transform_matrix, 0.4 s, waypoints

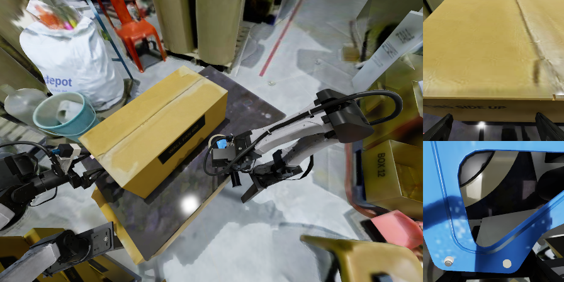R 89 -224 31, 19 -5 -98, -15 -99 3, 62. L 246 269 151, 42 -75 -50, -87 -49 0, 91. Camera -109 -49 700, 46 -17 -87, -35 -94 0
right matrix: 0.970 -0.151 0.191 0.089 -0.144 -0.988 -0.055 -0.224 0.197 0.026 -0.980 0.031; gripper: 0.062
left matrix: 0.245 -0.872 0.423 0.246 -0.441 -0.489 -0.753 0.269 0.864 -0.002 -0.504 0.151; gripper: 0.091

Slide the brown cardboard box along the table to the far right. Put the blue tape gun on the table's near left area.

right matrix: 0.968 -0.153 0.196 0.089 -0.147 -0.988 -0.047 -0.224 0.201 0.017 -0.979 0.031; gripper: 0.013
left matrix: 0.266 -0.871 0.413 0.250 -0.442 -0.492 -0.751 0.257 0.857 0.017 -0.516 0.147
